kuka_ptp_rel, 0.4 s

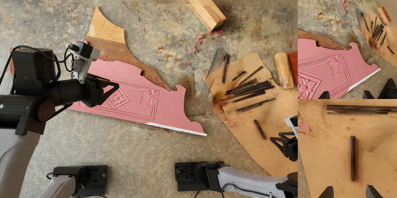R joints -80 105 77 -69 -24 -102, 124 -518 87, 39 18 -90, 35 -94 -4, 41. L joints -4 72 65 -48 46 2, 290 92 240, 34 -74 -58, -48 -67 56, 41. Camera 145 14 702, 21 -7 -97, -2 -100 6

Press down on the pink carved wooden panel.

R: PTP_REL {A1 -0.02, A2 -0.09, A3 -0.02, A4 0.15, A5 -0.03, A6 -0.16}
R: GRIP(41.6)
